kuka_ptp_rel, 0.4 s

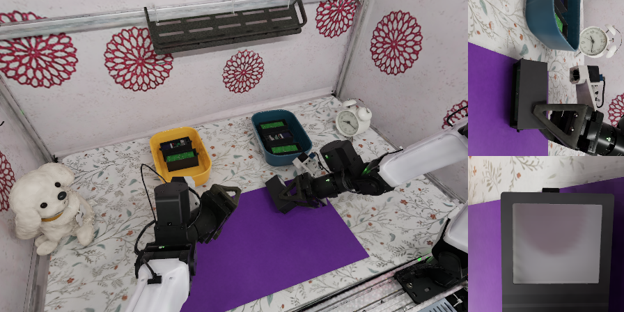R joints 28 94 34 19 -27 52, 300 -64 40, 38 70 -60, -3 -64 -77, 41. L joints -18 63 27 9 36 -57, 271 117 147, 50 -78 -38, -2 -46 89, 68. Camera -80 239 651, 67 -25 -69, -36 -93 0

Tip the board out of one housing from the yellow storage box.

R: PTP_REL {A1 5.73, A2 0.32, A3 10.04, A4 -19.19, A5 12.58, A6 -2.89}
R: GRIP(0.0)
L: PTP_REL {A1 0.33, A2 0.04, A3 0.25, A4 -0.72, A5 0.54, A6 0.22}
L: GRIP(68.1)
